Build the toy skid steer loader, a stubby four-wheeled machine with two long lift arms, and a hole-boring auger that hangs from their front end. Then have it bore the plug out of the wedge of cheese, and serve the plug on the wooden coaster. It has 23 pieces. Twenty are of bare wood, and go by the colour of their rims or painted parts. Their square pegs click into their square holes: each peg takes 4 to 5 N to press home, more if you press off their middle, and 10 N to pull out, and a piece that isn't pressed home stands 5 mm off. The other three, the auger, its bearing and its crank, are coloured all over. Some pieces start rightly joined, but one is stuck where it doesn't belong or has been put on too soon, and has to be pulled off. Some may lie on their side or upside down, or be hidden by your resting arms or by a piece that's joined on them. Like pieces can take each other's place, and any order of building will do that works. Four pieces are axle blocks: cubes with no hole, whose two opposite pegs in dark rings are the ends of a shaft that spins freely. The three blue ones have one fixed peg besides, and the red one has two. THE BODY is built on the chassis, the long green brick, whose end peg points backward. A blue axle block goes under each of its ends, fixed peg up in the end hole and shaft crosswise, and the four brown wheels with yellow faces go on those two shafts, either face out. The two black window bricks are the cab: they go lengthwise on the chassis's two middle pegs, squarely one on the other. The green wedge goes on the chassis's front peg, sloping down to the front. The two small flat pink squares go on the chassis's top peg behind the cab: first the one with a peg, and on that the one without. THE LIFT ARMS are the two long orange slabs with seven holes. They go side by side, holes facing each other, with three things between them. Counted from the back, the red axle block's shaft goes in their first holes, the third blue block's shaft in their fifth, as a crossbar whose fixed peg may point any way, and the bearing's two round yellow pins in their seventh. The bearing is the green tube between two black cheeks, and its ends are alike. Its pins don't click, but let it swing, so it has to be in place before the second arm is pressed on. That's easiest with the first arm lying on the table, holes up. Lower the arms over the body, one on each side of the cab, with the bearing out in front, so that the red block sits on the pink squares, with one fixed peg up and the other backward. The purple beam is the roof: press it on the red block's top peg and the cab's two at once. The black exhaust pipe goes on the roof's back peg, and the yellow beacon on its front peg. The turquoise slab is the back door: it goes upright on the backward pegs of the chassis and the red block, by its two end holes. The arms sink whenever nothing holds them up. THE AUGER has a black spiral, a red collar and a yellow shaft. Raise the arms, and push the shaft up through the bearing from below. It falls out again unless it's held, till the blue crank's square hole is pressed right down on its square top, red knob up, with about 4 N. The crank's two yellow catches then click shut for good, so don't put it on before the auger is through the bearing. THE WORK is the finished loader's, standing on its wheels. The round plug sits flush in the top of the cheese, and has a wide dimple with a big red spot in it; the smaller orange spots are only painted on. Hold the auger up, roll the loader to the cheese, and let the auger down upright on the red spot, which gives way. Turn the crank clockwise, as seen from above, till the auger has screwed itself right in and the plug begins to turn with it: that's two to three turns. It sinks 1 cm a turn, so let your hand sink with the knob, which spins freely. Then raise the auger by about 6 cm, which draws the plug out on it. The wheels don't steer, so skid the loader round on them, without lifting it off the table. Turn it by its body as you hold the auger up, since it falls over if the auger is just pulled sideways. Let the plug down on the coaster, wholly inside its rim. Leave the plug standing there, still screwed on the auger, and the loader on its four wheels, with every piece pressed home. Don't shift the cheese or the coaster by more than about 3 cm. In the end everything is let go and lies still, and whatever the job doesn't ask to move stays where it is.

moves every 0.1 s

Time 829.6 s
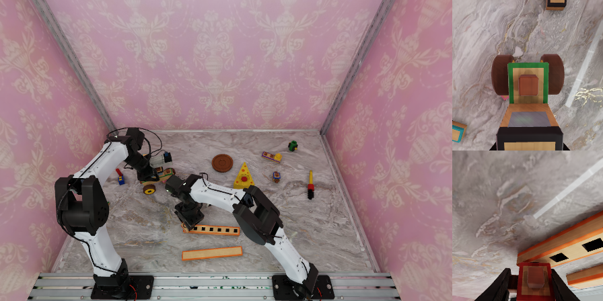C550 R460710331478595480569501428042 L427693377529595510532500405031

R503512499498500497490
R503512498498500497490
R503512498498500497490
R503512498498500497490
R503512498498500497490
R503512498498500497490
R503512498498500497490
R503512498498500497490
R503512498498500497490
R503512498498500497490
R503512498498500497490
R503512498498500497490
R503512498498500498490
R503511498498500498490
R503512498498500498490
R502506499499500499490
R500501500501500500490
R501501501500494500490
R502501502499488500490
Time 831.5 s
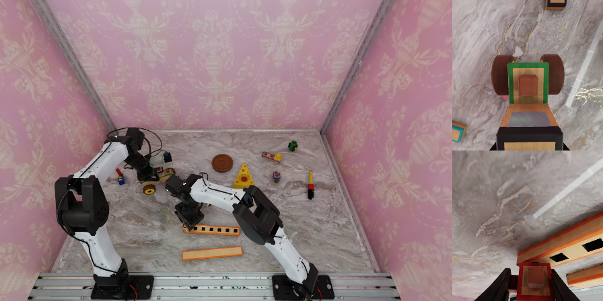C550 R460710331478595479570500429042 L427693377529595510532500405031

R502500502500481500490
R502500501500476500490
R502500501500474500490
R502500501500472500490
R502500499500472500490
